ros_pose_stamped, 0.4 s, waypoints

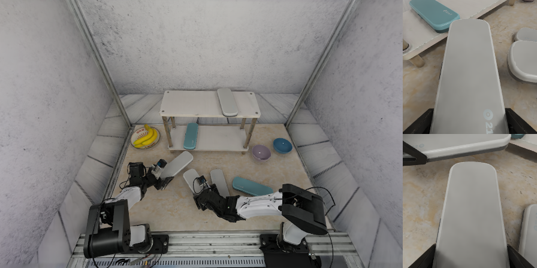R 212 58 82, 66 44 -62, 55 -83 0, 75. L 307 240 92, 62 -58 -53, -71 -71 -6, 75. Camera -126 64 900, 66 -1 -75, 0 -100 1
right_pose: {position: {x: 0.2116, y: 0.0577, z: 0.0821}, orientation: {x: -0.861, y: -0.259, z: -0.419, w: 0.127}}
right_gripper: {position: 0.0751}
left_pose: {position: {x: 0.3074, y: 0.2397, z: 0.0920}, orientation: {x: 0.802, y: -0.347, z: 0.459, w: 0.162}}
left_gripper: {position: 0.0751}

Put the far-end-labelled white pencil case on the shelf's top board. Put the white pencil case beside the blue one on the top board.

right_pose: {position: {x: 0.2098, y: 0.0519, z: 0.0873}, orientation: {x: -0.864, y: -0.265, z: -0.413, w: 0.114}}
right_gripper: {position: 0.0336}
left_pose: {position: {x: 0.2975, y: 0.2377, z: 0.0862}, orientation: {x: 0.820, y: -0.336, z: 0.426, w: 0.184}}
left_gripper: {position: 0.0342}
